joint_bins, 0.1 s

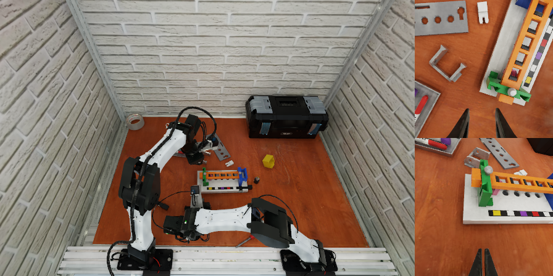R joints 81 132 99 -58 57 77, 208 97 59, 81 -15 -56, -3 -98 22, 3. L joints -22 111 95 -62 14 46, 371 114 124, 9 -29 -95, -93 -36 2, 29. Camera -118 80 895, 62 0 -78, 0 -100 1

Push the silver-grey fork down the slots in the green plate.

128 128 128 128 128 128 7 128 134 134 128 124 115 77
